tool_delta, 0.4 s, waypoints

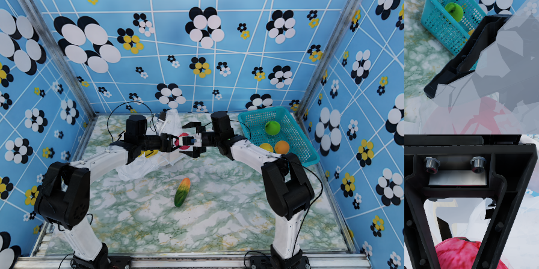R -84 675 525, -92 31 22, -4 -65 76, 90. L -87 677 518, 92 30 26, 39 -68 -62, 58. Camera 879, -1 77 63, 100 1 0

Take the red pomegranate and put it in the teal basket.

R498504511497499498426 L499499500499499500460
